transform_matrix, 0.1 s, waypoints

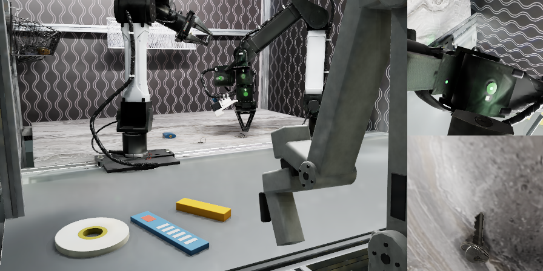R 138 -111 34, -12 2 -99, 90 -43 -12, 37. L 219 -2 329, -26 -85 -45, 0 -47 88, 35. Camera -944 541 271, 89 -41 -21, -42 -91 0
right matrix: 0.428 0.896 -0.119 0.138 0.903 -0.429 0.024 -0.111 -0.030 -0.118 -0.993 0.034; gripper: 0.037
left matrix: 0.966 0.001 -0.259 0.219 -0.229 -0.468 -0.854 -0.002 -0.123 0.884 -0.452 0.329; gripper: 0.035

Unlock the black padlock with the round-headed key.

right matrix: 0.445 0.888 -0.114 0.141 0.895 -0.444 0.032 -0.108 -0.022 -0.117 -0.993 0.022; gripper: 0.036
left matrix: 0.966 -0.002 -0.257 0.222 -0.229 -0.461 -0.858 -0.003 -0.117 0.888 -0.446 0.330; gripper: 0.000
